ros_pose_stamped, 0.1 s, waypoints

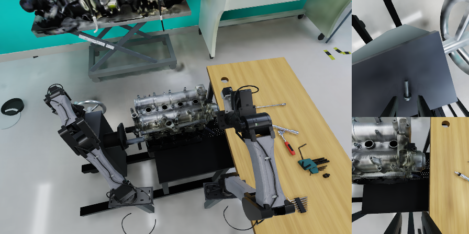R 230 -203 326, 59 7 -81, 12 -99 0, 27. L 392 499 109, 11 2 -99, 96 -26 10, 26. Camera -148 4 981, 51 -2 -86, -7 -100 -2
right_pose: {position: {x: 0.2298, y: -0.2028, z: 0.3257}, orientation: {x: -0.948, y: -0.058, z: -0.311, w: 0.019}}
right_gripper: {position: 0.0270}
left_pose: {position: {x: 0.3916, y: 0.4989, z: 0.1086}, orientation: {x: 0.793, y: 0.607, z: 0.052, w: 0.025}}
left_gripper: {position: 0.0263}

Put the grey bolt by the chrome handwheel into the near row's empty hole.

right_pose: {position: {x: 0.2296, y: -0.2028, z: 0.3258}, orientation: {x: -0.947, y: -0.060, z: -0.314, w: 0.021}}
right_gripper: {position: 0.0271}
left_pose: {position: {x: 0.3984, y: 0.5067, z: 0.1120}, orientation: {x: 0.781, y: 0.619, z: 0.070, w: 0.036}}
left_gripper: {position: 0.0270}
